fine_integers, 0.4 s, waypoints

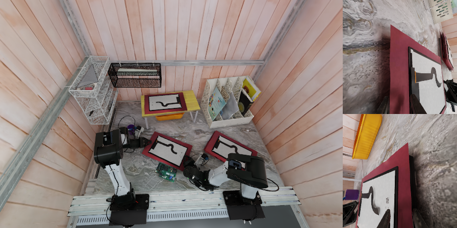R 227 -23 30, 87 22 -44, -27 -54 -80, 27. L 345 222 25, 27 -84 -48, -28 -54 79, 26. Camera -104 103 896, 62 -4 -78, -4 -100 2
22727,-2293,2988,-20212,9150,-10805,2655,34547,22185,2512,20971,-1376,4667,2562

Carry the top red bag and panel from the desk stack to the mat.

22343,-3137,2107,-20701,8629,-10526,2641,35074,23985,2260,21639,-989,4823,2574
